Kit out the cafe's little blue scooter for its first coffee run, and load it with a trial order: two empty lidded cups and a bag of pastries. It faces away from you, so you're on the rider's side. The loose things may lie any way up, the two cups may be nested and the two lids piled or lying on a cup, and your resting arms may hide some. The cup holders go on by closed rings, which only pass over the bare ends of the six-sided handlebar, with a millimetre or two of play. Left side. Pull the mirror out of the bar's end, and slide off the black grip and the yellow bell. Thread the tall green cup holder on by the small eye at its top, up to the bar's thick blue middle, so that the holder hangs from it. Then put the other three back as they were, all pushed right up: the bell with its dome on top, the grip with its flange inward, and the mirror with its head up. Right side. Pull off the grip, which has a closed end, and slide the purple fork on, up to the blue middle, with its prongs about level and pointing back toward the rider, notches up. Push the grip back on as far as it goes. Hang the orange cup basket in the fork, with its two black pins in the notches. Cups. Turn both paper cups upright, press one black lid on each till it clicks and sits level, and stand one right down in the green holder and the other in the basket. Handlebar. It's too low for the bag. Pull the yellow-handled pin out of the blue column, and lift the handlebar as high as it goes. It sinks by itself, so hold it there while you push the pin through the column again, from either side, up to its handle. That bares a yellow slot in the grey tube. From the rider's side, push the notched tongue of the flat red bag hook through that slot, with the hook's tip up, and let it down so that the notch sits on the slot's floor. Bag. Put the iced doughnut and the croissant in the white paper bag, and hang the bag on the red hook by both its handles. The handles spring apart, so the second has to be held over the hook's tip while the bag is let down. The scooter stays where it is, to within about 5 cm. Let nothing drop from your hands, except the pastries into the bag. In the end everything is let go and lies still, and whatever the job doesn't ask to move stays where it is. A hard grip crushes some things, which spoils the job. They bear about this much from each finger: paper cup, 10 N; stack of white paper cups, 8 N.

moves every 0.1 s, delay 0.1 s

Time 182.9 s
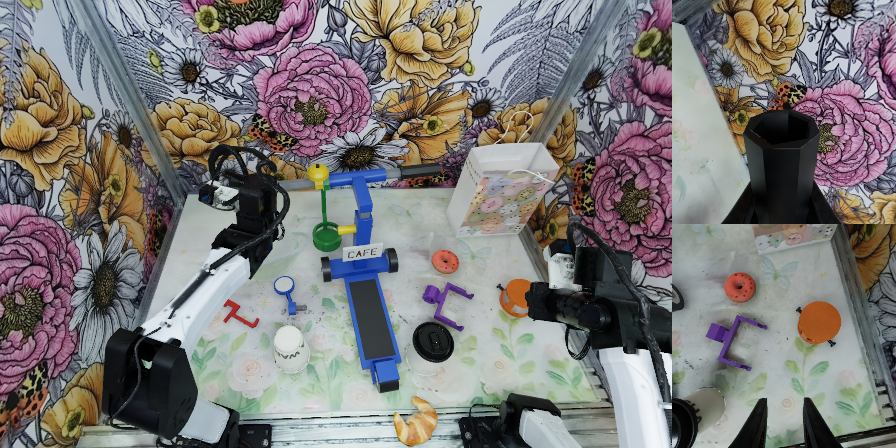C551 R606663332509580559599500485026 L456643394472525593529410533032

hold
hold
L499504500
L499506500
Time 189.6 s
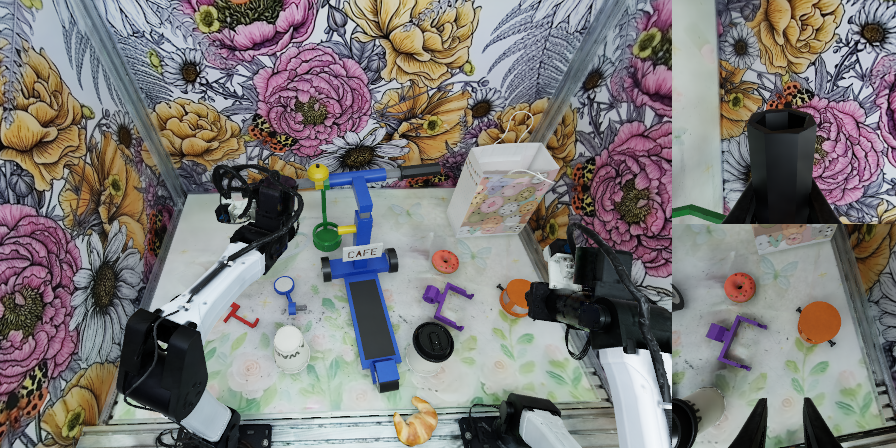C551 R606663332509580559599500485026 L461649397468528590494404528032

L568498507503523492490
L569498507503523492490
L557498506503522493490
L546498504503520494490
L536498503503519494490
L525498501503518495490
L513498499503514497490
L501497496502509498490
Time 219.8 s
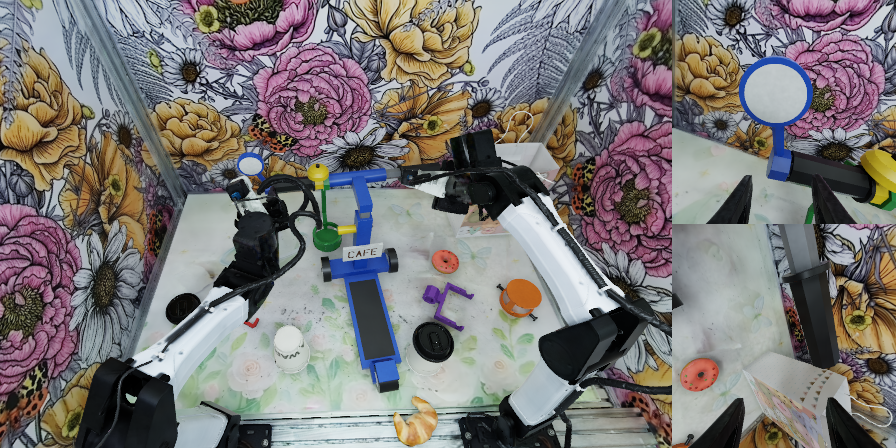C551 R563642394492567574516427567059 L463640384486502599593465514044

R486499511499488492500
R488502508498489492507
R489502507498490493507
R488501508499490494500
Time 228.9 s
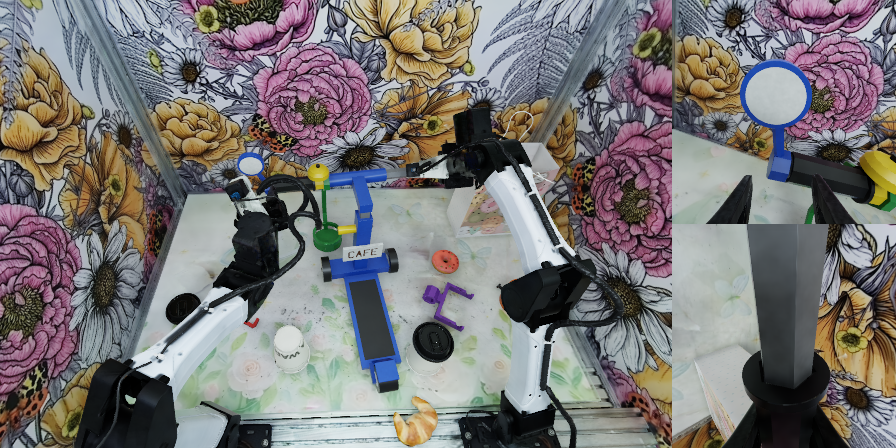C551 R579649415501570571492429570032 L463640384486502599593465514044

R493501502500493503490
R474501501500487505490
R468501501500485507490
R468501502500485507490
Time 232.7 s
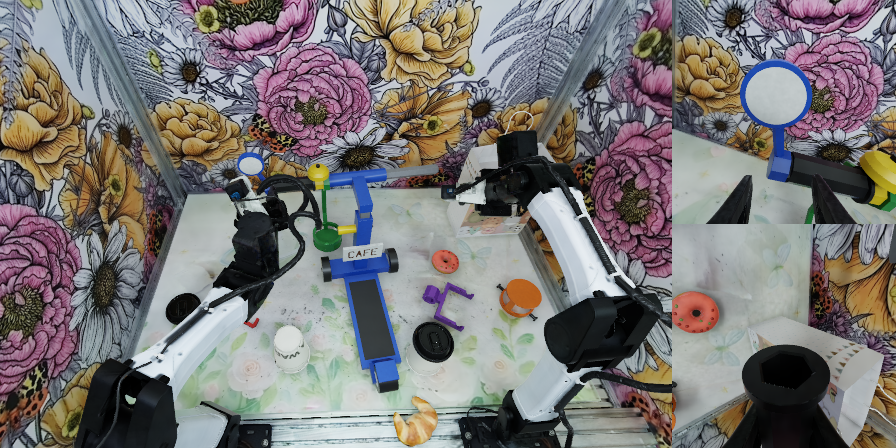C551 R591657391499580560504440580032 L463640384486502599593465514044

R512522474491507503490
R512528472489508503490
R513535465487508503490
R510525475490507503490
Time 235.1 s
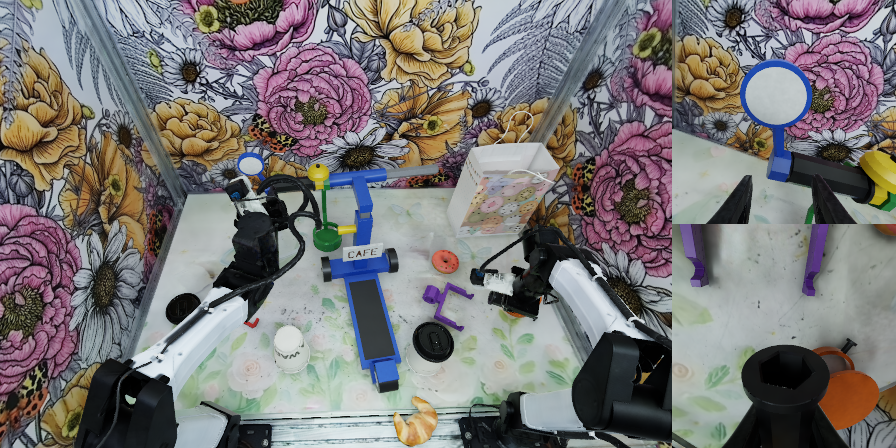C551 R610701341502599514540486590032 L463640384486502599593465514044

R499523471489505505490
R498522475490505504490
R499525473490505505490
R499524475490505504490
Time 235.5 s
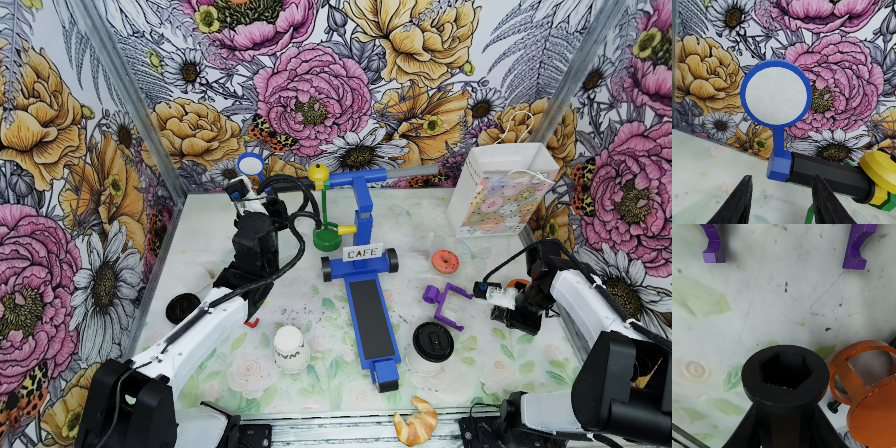C551 R612708335501600508545493589032 L463640384486502599593465514044

R498517480491504504490
R497516486493502504490
R496515488493502503490
R496517488493501504490
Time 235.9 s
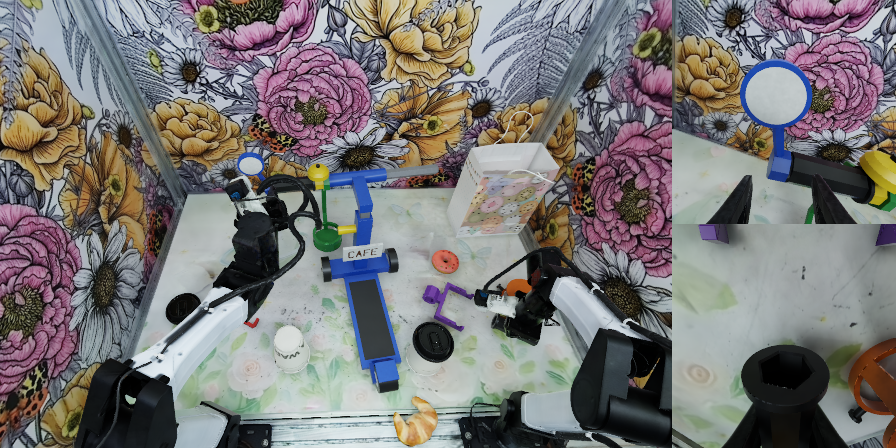C551 R613712333501600507547493588032 L463640384486502599593465514044

R495517488493501504490
R495517489492501504490
R495517489492501504490
R495517489492501504490
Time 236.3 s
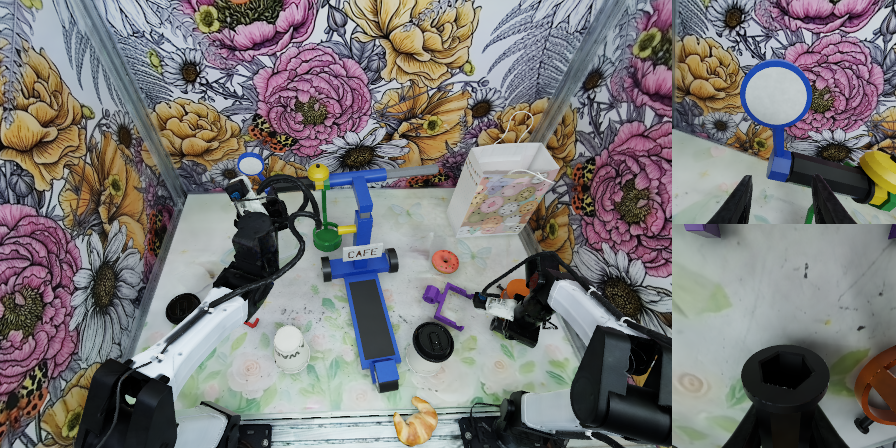C551 R613715333501600507547493588032 L463640384486502599593465514044

R494514488492501504490
R494511487492501504490
R494508487492501504490
R494508486492501504490
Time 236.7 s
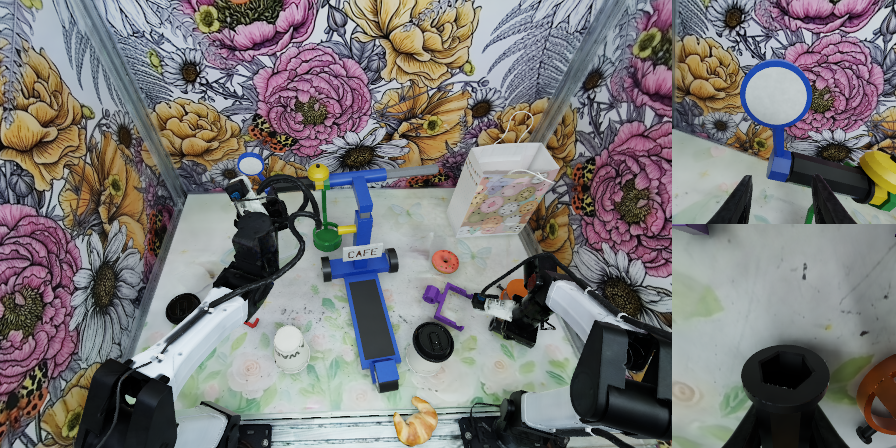C551 R613716333501600507547493588032 L463640384486502599593465514044

R494508486492501504490
R494508486492501504490
R495507488493501503490
R495504489494501503490
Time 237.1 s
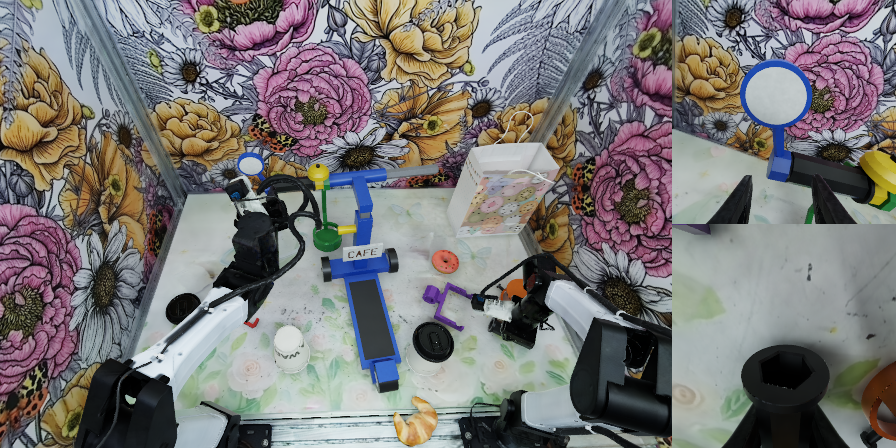C551 R612718332499600504547496588032 L463640384486502599593465514044

R497502492496500502490
R498500495
R499500497
hold
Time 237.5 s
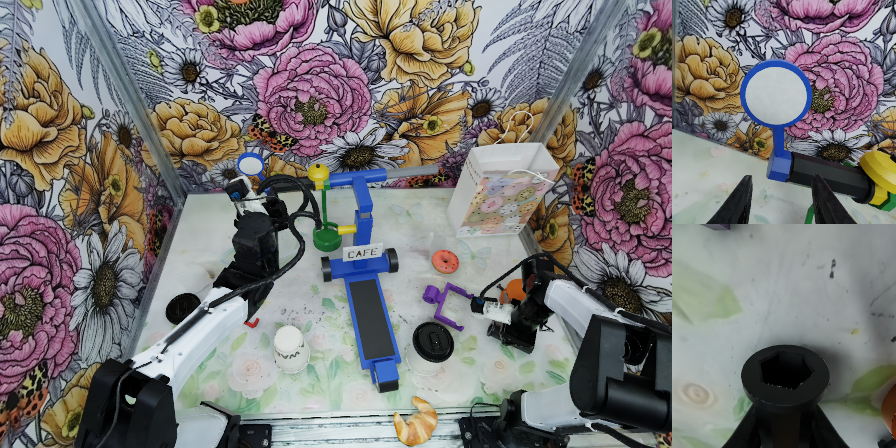C551 R611718330498600501548500588032 L463640384486502599593465514044

hold
hold
hold
R500500501500500499519
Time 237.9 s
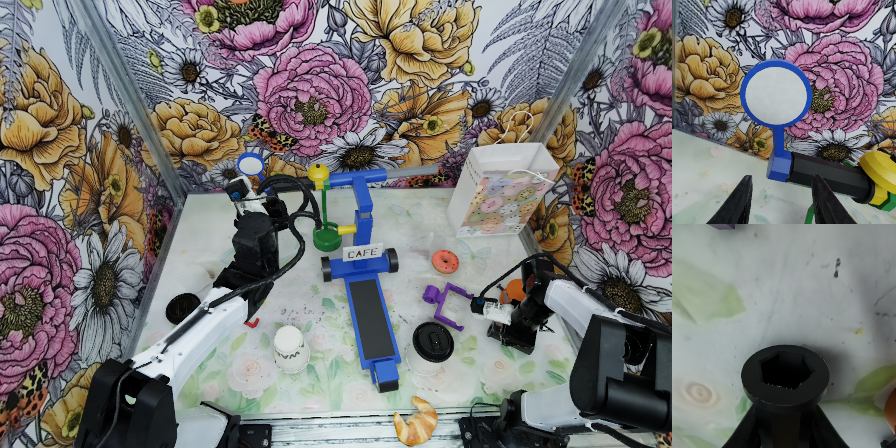C551 R611718330498600501548501588032 L463640384486502599593465514044

R500500501500500499519
R501500501500500500515
hold
hold
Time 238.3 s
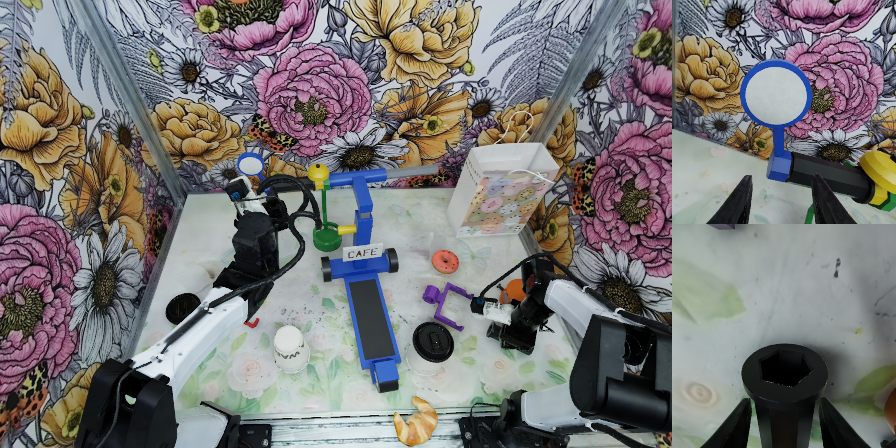C551 R611718330498600500548501588050 L463640384486502599593465514044

hold
R501480501
R501460501
R495452512505499505500
R489453520510499510500
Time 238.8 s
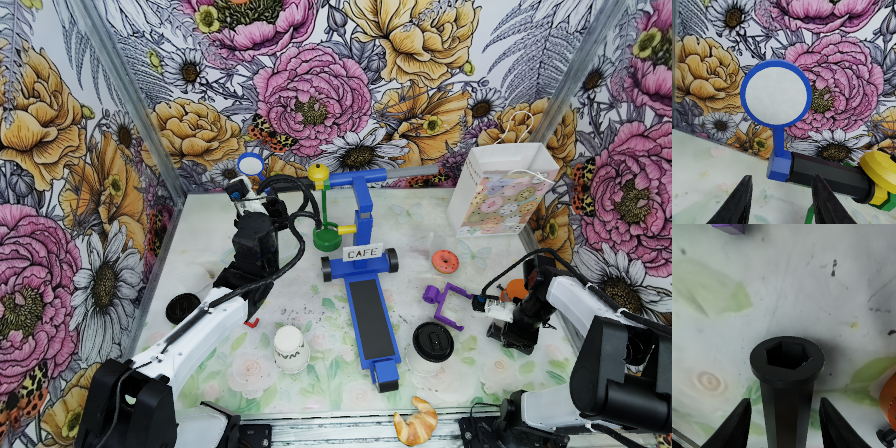C551 R612710332497600502548500588050 L463640384486502599593465514044

R482469522512499517500
R477481524513498521500
R476486528515498524500
R476487533516498525500
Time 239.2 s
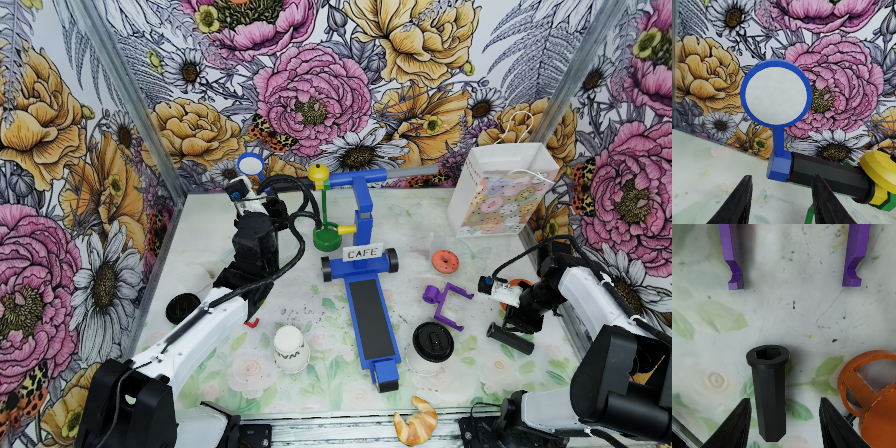C551 R606704337480597511549500587050 L463640384486502599593465514044

R479489538518499525495
R480490542519499525495
R482492543520499525495
R485493542519498523500
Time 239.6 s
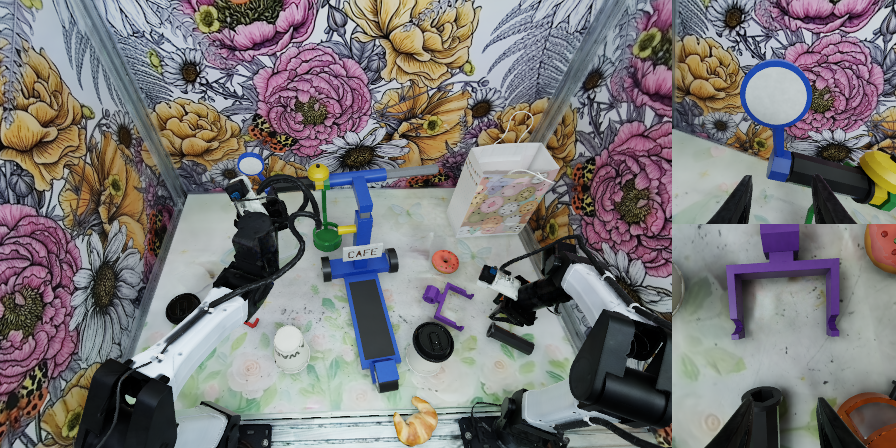C551 R600704345457588521551505586045 L463640384486502599593465514044

R488492538518498519500
R491491533517497515500
R493490530515497511500
R495491527514498509500
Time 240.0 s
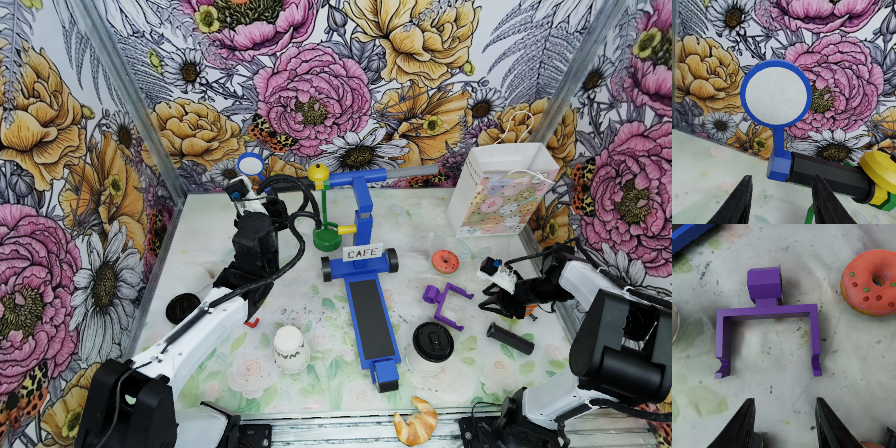C551 R597705352443577528550506587044 L463640384486502599593465514044

R496492524512498508500
R497492522511498507500
R497493520511498507500
R498493520511498506500
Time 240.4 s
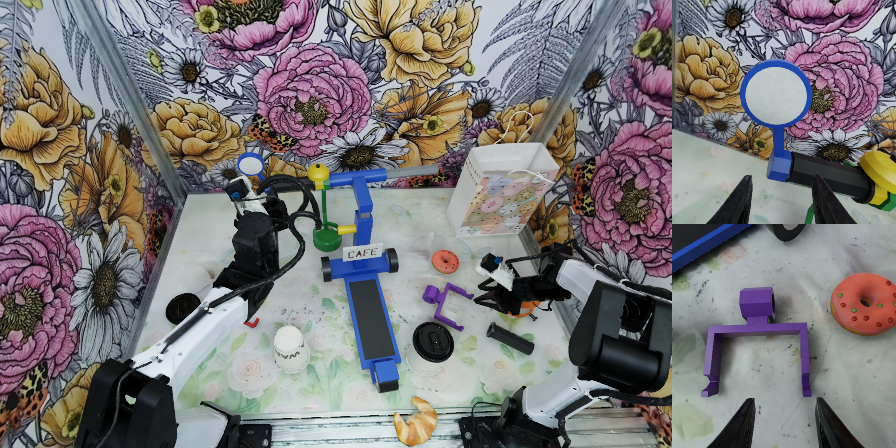C551 R595706356437571531549505587044 L463640384486502599593465514044

R499493519510498505500
R500493516509498504500
R501492513508499502500
R501491511507499501500
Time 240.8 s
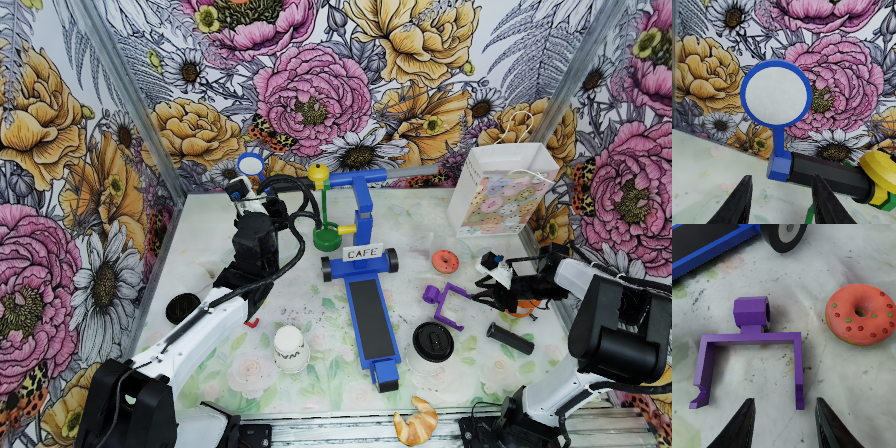C551 R594706358434568533548505588044 L463640384486502599593465514044

R501491510507499501500
R501491510506499501500
R501491509506499501500
R501492508505499500500
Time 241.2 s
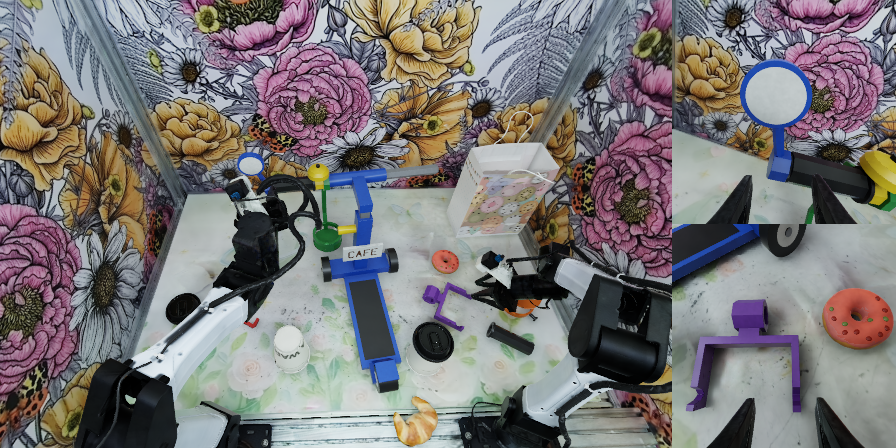C551 R594705359434567534548503588044 L463640384486502599593465514044

R501495505504499500500
R500498503
hold
hold
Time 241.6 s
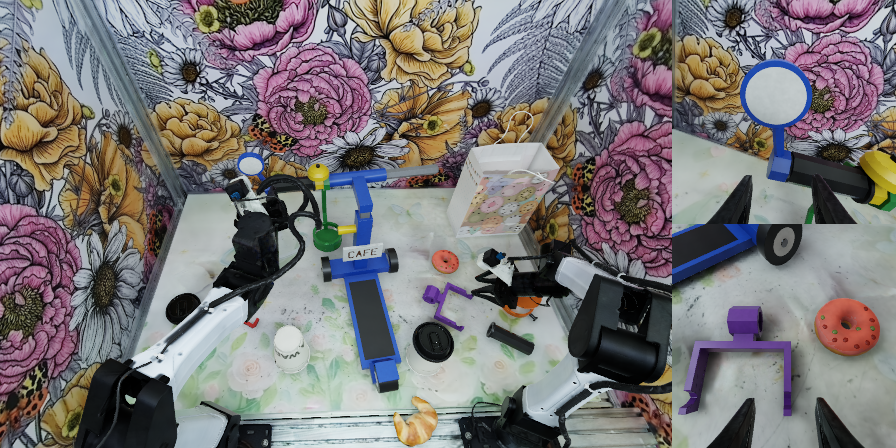C551 R594704360433565536547500588044 L463640384486502599593465514044

hold
hold
R494511504
R489520507
R486527508
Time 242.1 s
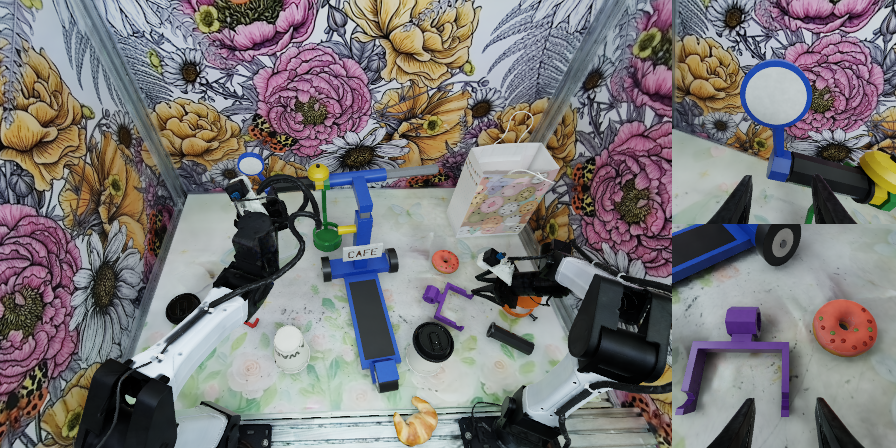C551 R594704362434565537547497588044 L463640384486502599593465514044

R483530504497502500500
R486526504497503500500
R490521504498503500500
R493519504497503499500
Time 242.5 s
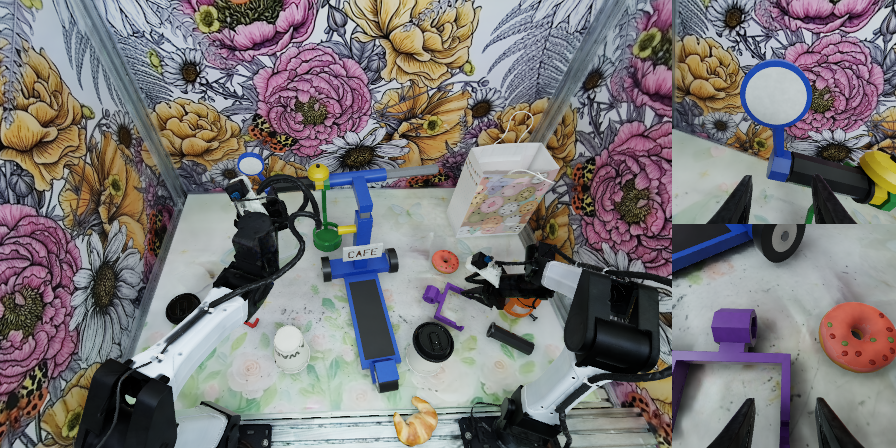C551 R589711364433564537546497589044 L463640384486502599593465514044

R494518501496502500500
R494517499496502499500
R494517497496502499500
R494517497496502499500
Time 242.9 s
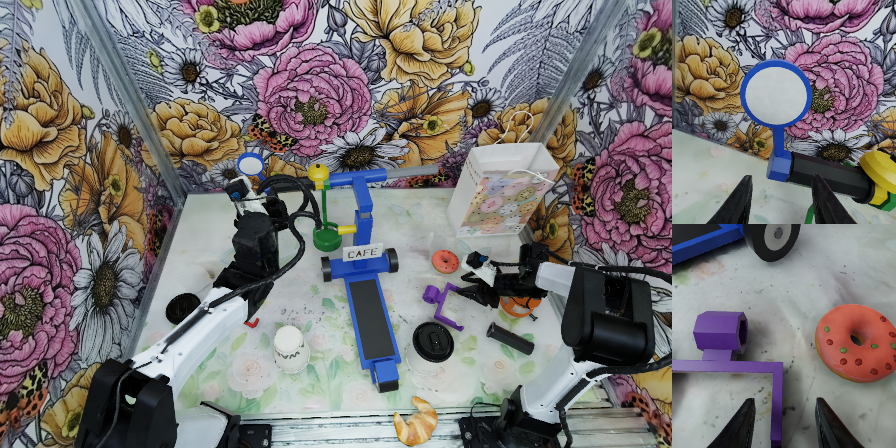C551 R588713366433564538547497588044 L463640384486502599593465514044

R494518497495502499500
R495517497495502499500
R496515495495502499500
R498513494495502499500
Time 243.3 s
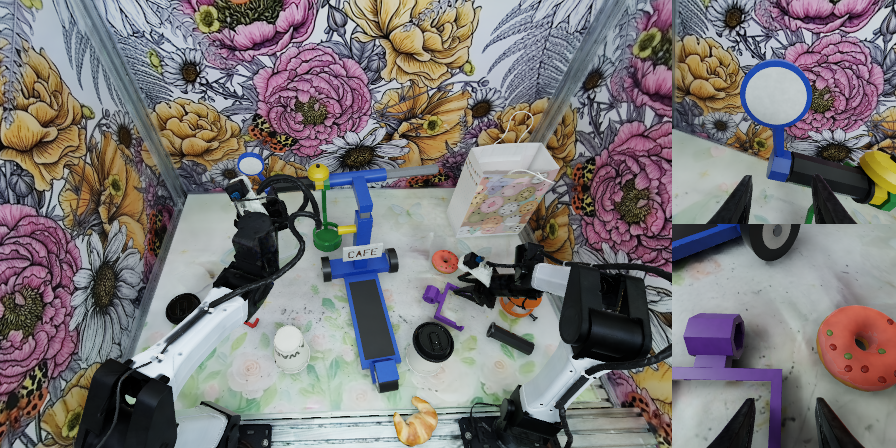C551 R587715367433563538547497588044 L463640384486502599593465514044

R498512493495502499500
R498512493495501499500
R498512492495501499500
R498510493496501499500
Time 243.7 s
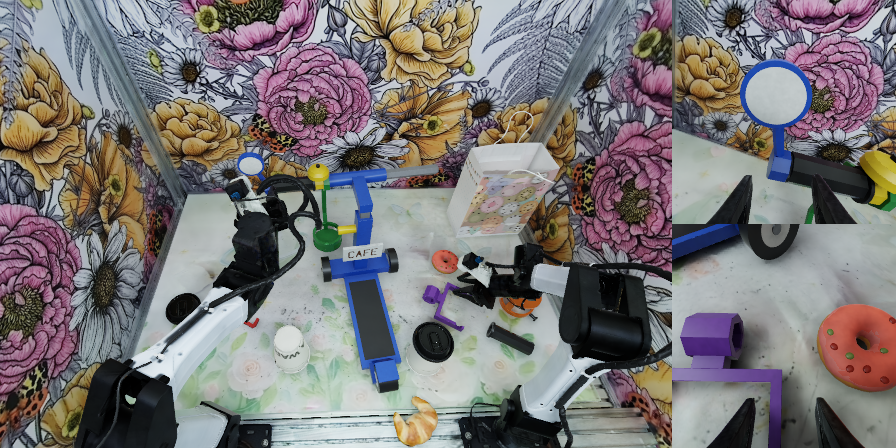C551 R587716366433564537547498588044 L463640384486502599593465514044

R499506495497501499500
R500502499
hold
hold
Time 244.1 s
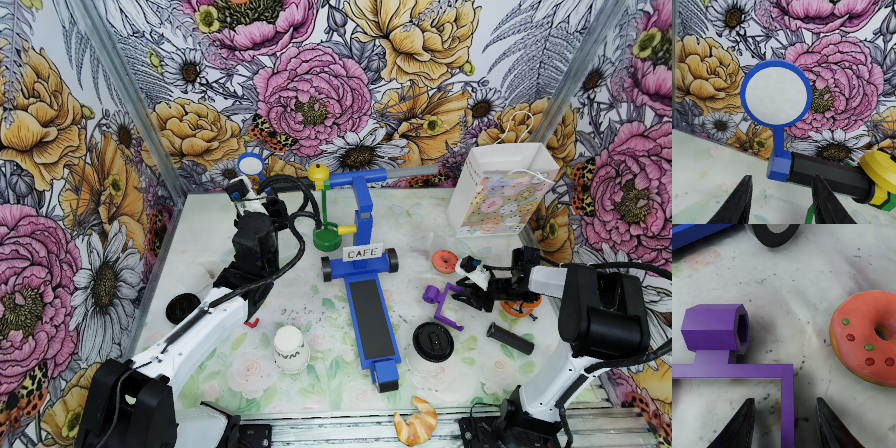C551 R586718365434566536548500588044 L463640384486502599593465514044

hold
hold
R500499501501500500460
R500499501501500500460
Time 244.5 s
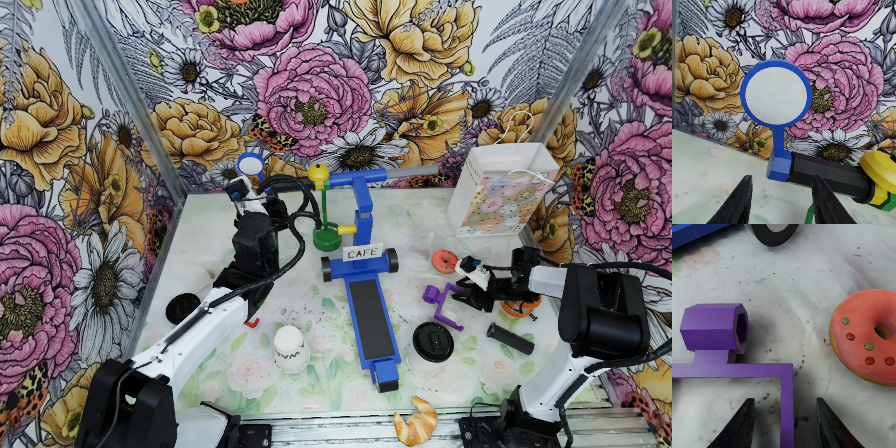C551 R586718365434566536548500588022 L463640384486502599593465514044

R500499501501500500478
R500499500500500500493
R500499500500500500493
R500499500500500500493
R500491500
R500484500
R500473500
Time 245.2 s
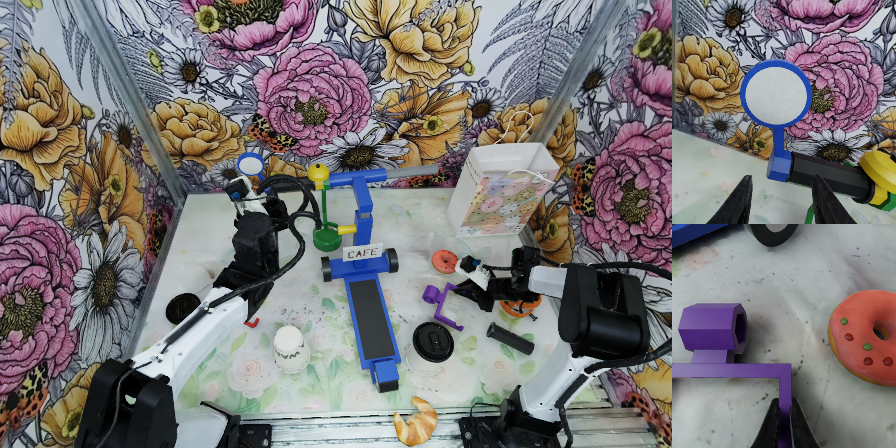C551 R586718365434566536548500588008 L463640384486502599593465514044

R500462502
R500466503
R500477501
R498489498
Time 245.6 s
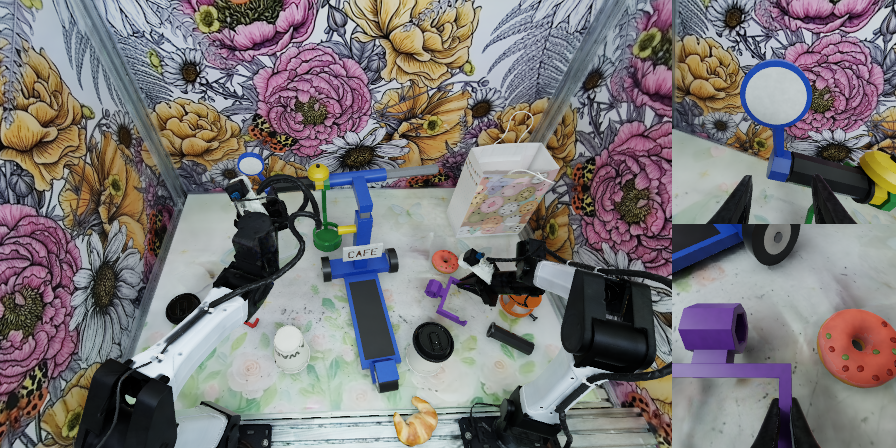C551 R587710366435566538548498588008 L463640384486502599593465514044

R498493498
R499493500
R500492501
R500492502
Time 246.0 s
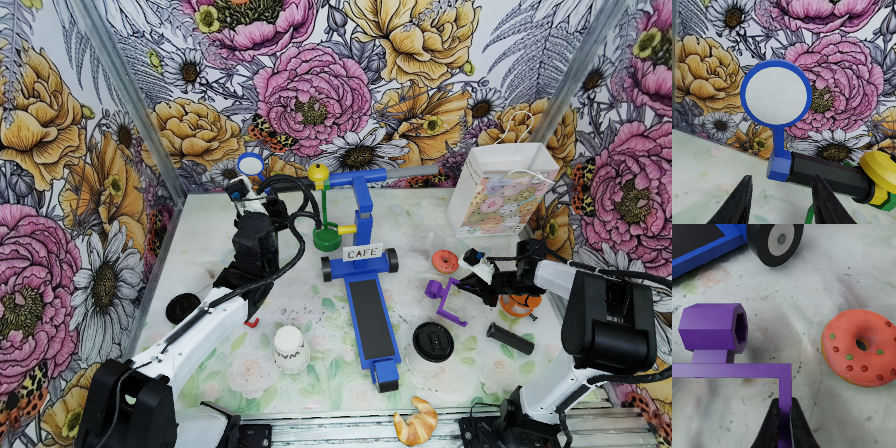C551 R586710365434566535548501588008 L463640384486502599593465514044

R500492502
R500494502
R500497501
hold
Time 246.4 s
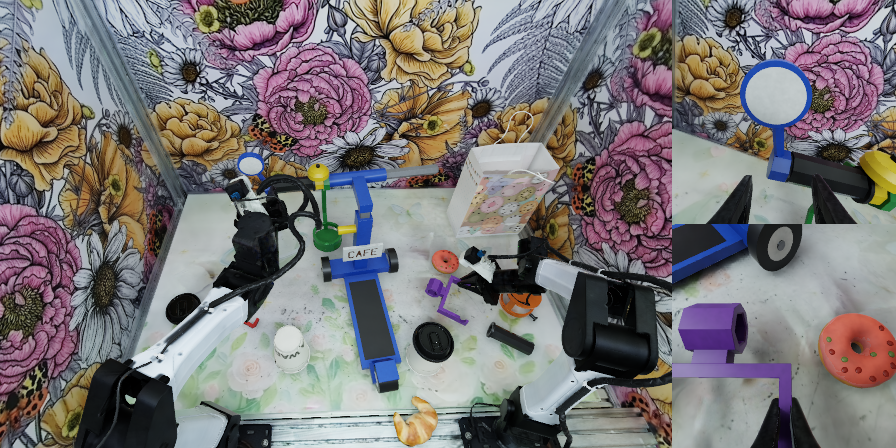C551 R587708365434566536548500588008 L463640384486502599593465514044

hold
hold
R504482515501506496493
R509464530501513491493
R513446540502519488493
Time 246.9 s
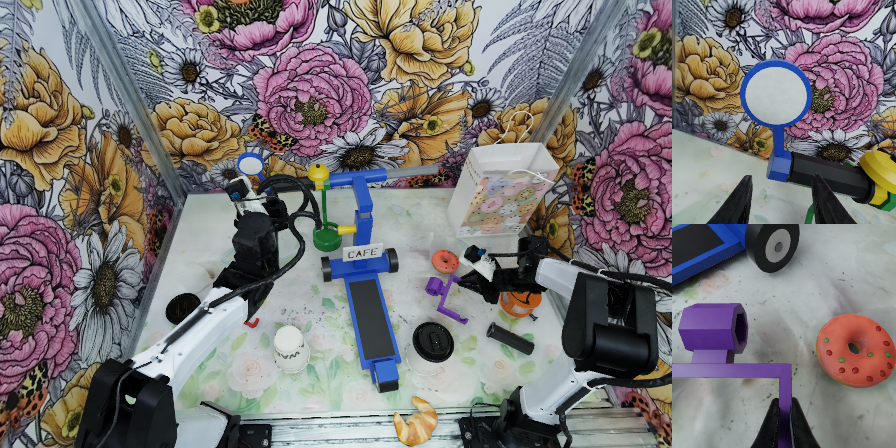C551 R587705368437568538551499586008 L463640384486502599593465514044

R516439542502523486493
R518443535500527488493
R519448529499529489493
R520449525499530490493
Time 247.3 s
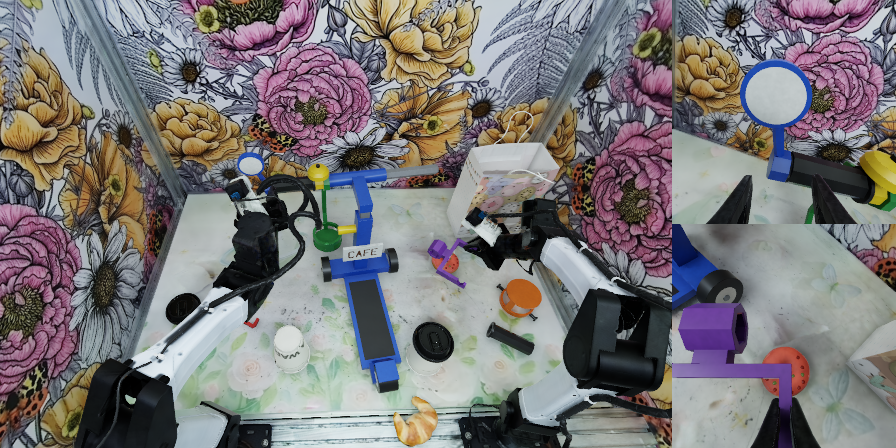C551 R589683382455571554566486574008 L463640384486502599593465514044

R521445524500531490493
R521442523502531490493
R520442522504531490493
R519447521504532491493
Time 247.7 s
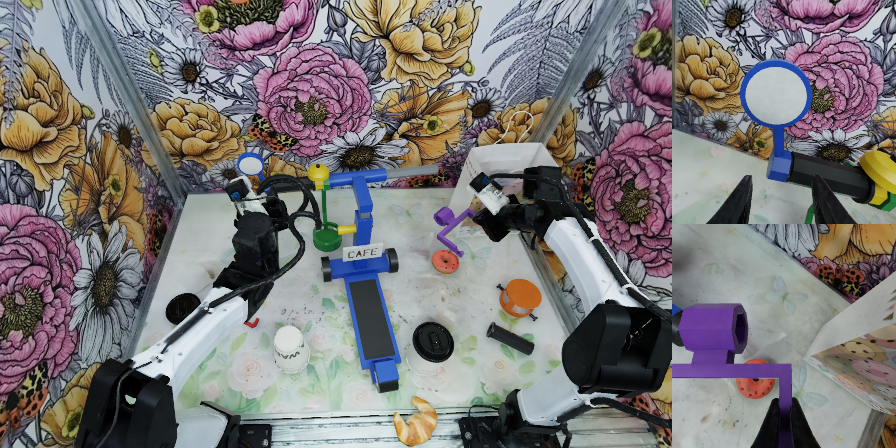C551 R591662390476571566581477554008 L463640384486502599593465514044

R519451522503532491493
R515460527503532490493
R512466531503532489493
R507484523501526491493
